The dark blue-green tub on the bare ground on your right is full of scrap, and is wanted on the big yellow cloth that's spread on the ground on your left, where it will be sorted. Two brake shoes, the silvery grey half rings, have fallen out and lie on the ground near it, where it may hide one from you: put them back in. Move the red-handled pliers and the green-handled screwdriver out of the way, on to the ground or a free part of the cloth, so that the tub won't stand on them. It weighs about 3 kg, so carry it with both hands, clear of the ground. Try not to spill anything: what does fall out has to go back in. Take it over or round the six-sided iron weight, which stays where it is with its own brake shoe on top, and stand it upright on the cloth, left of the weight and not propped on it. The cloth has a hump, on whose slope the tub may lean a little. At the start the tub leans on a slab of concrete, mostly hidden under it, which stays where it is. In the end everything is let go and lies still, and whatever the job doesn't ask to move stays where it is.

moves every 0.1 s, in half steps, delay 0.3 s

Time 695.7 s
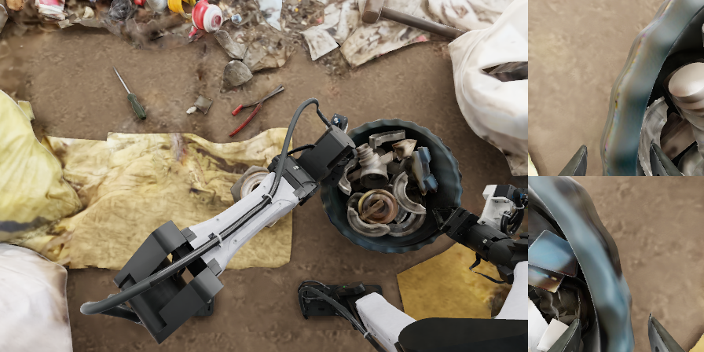C575 R608653265500585553589525461032 L543654299552576539582470451029

R504500498500500498473 L496502502502498502474
R504500498498500498473 L496502502502498502474
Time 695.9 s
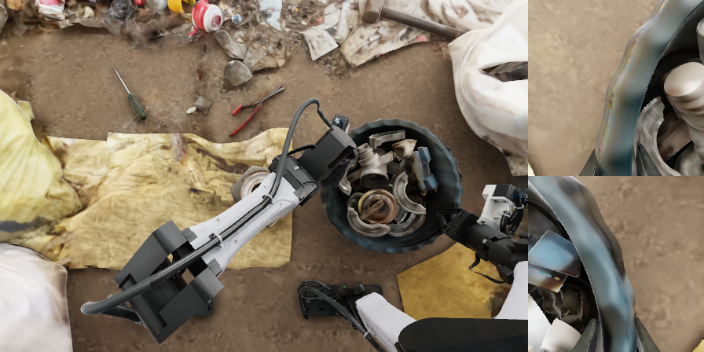C575 R608653265499584554589526462028 L543654299552576539582469451027

R507482507504502494490 L499484510506498498490
R511464513511502493490 L503468518512498497490
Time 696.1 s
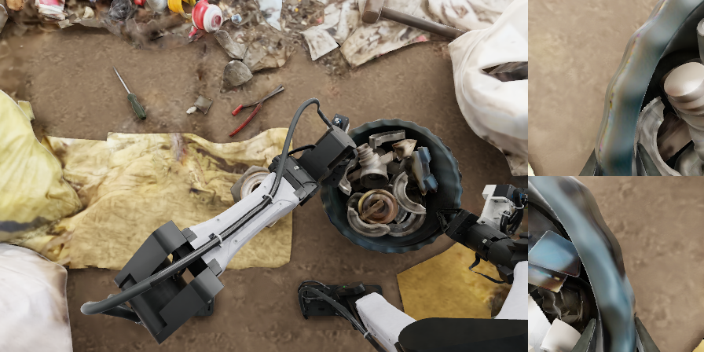C575 R608653265499584554589526462028 L543654299552576539582469451027

R514436519515502489490 L506440525517500493490
R516408525519502486490 L509412531523500490490
R516386527521502486490 L509390531523500490490
R516364529523500484490 L507368533525500490490
R513330537526496480490 L503332536525498490490
R510300549528492478490 L498300544527496490490
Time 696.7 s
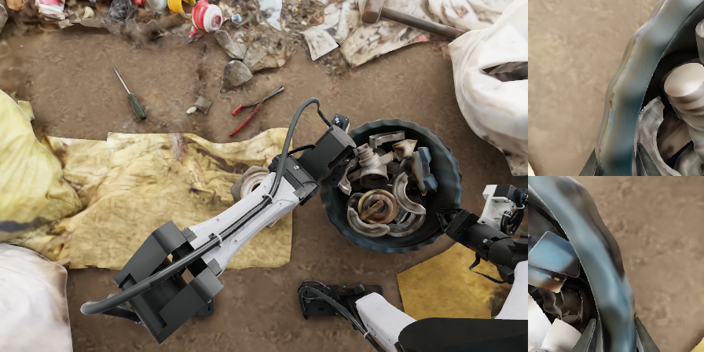C575 R607653264498586551586527458028 L543654298552577537582469451027

R482288571528488480490 L463284555527492492490
R450292590526482482490 L426284564524488496490
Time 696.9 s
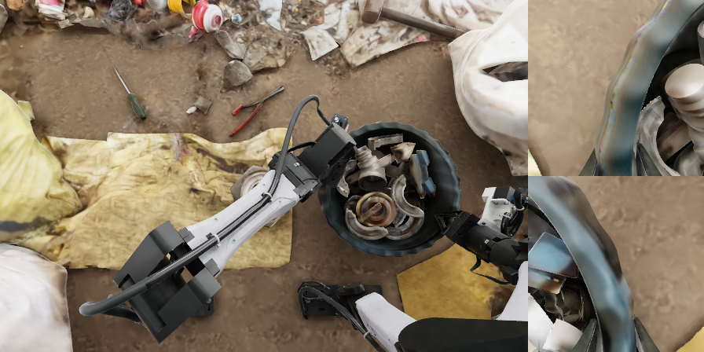C575 R606651261495589545585528455027 L541653296550581532582468452027

R418320598521478490490 L387306559520482500490
R398344592519476494490 L367324551520482504490
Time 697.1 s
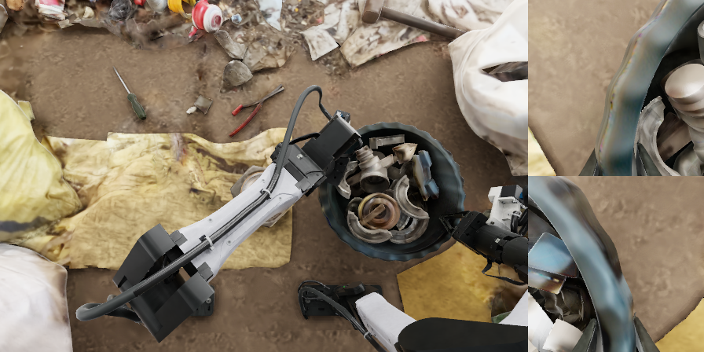C575 R605643262494591541585527454027 L540645297548583528583467454027

R393364585523476492490 L362340541526482502490
R391378579527476490490 L361354533532482501490
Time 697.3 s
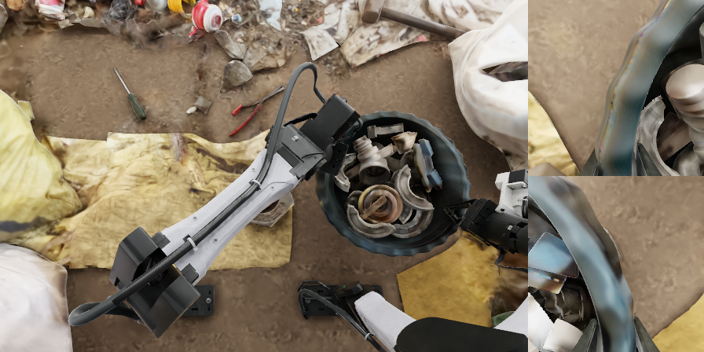C575 R598635267490593536586526457027 L532638299544587524586467461027

R386386573531474489490 L358366522538482497490
R382388565535474487490 L353374510541480495490
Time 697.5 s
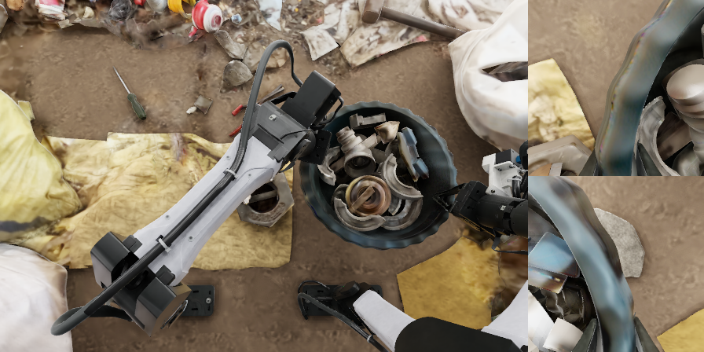C575 R589631273485594531588528460027 L521633301540589521589468468027

R377394556535474487490 L350382500541480495490
R377396550537474485490 L352386496543482495490
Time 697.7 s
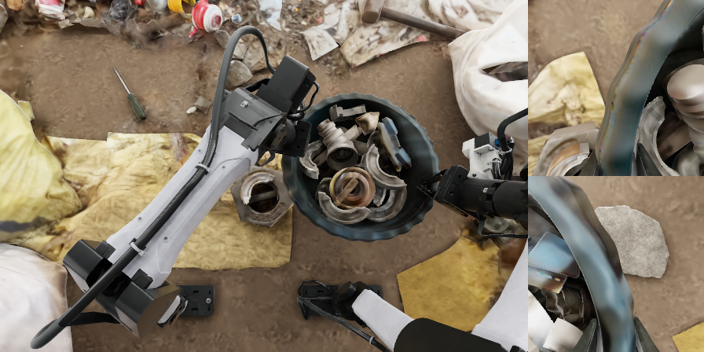C575 R579629279481594529589529466027 L510630302537590523592469474027

R380398548537474485490 L356392492542482497490
R382402546537474487490 L360398491540482497490
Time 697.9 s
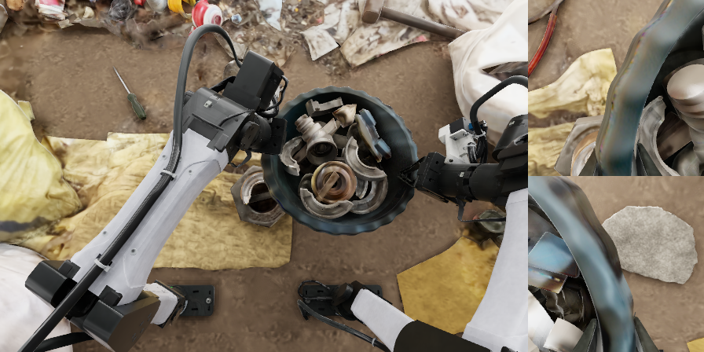C575 R569628284478593528591530473027 L498629302534590526594471481027

R384404547535474487490 L364402489538482497490
R383404551535474487490 L366406489538482499490
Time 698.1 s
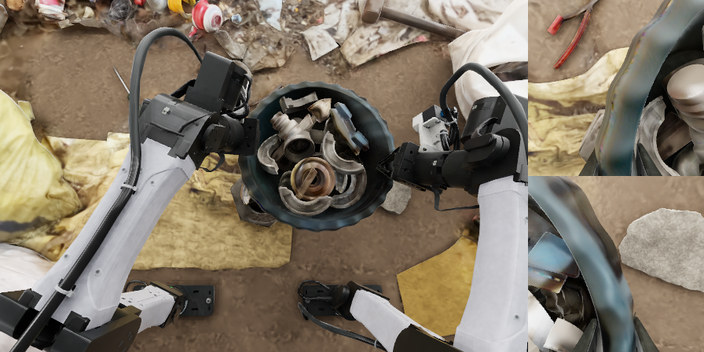C575 R557628288475593527593531480027 L485627300531590530595471488027

R383408559535472489490 L368408491538480501490
R380416562533470491490 L368412491538478503490
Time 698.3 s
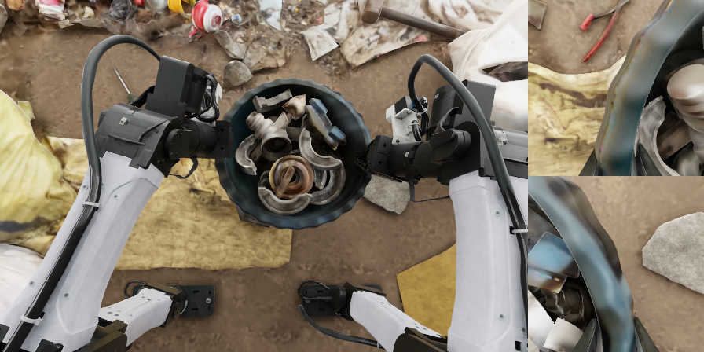C575 R546627290473593527594531486027 L474626298529590532596471494027

R381420560533470493490 L370416491538480503490
R381420558533472493490 L372416491536480505490
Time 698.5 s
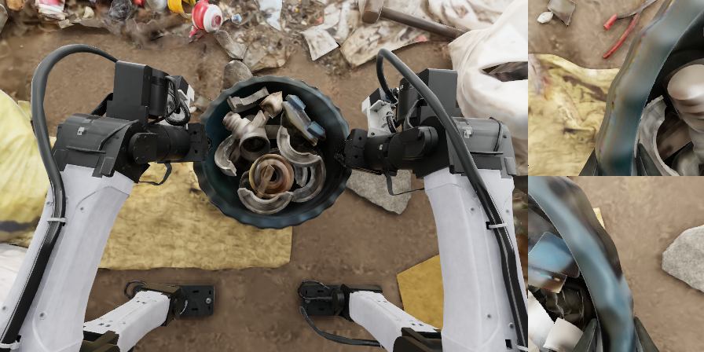C575 R535625294472592526595531493027 L462625297527590535596471501027

R381418556533474495490 L376414492538482507490
R381416558535474495490 L378412494538482507490
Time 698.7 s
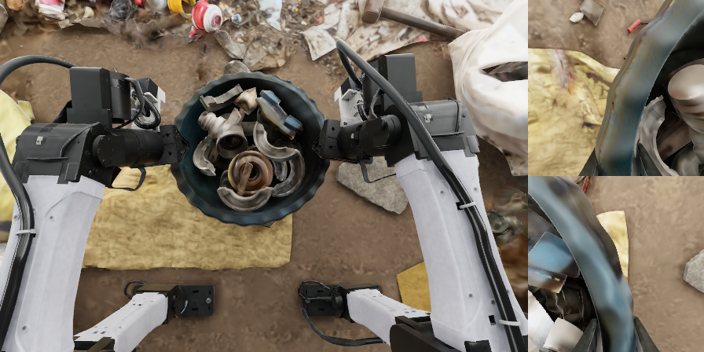C575 R524625298470592524595531501027 L451625295524590537595471508027

R381416558534476497490 L380412498539486509490
R381418556534478497490 L381414504537488509490
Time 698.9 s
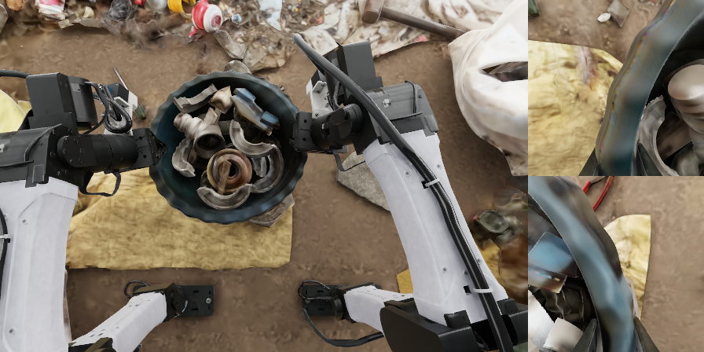C575 R512626302468592521595531507027 L440625293521590538594471516027

R391440555532482499490 L391434513535492513490
R401462556532486501490 L398452524535496515490
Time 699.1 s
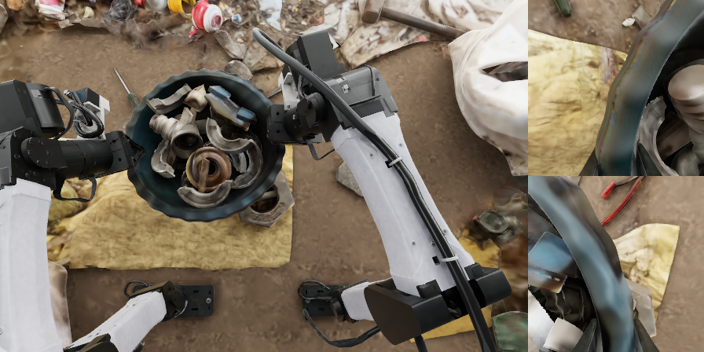C575 R500626305466592519594531515027 L429625291518590540593472523027

R431500559530488506490 L427478532533498519490
R455530561527488508490 L453500532530498523490
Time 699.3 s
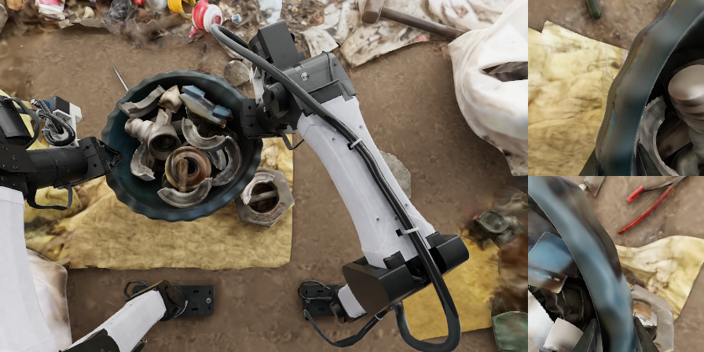C575 R489628308465592516592532522027 L418627289515590540591472530027

R490544545522492506490 L482516529524502520490
R508546529516496501490 L500524522519506516490
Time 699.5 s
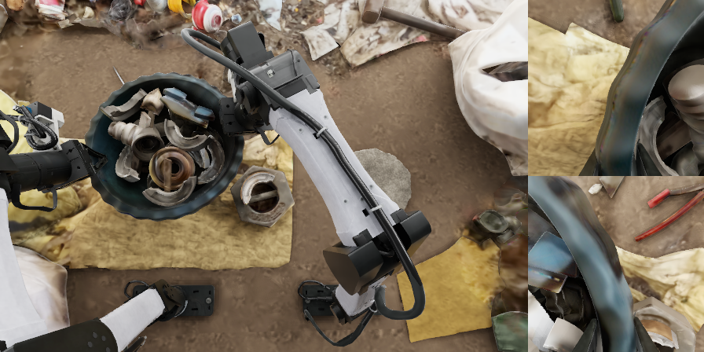C575 R479633311462591516591534526027 L410630290511590542591474533027

R514522525518498499490 L504504526521508514490
R515494531524500500490 L503484536527510512490
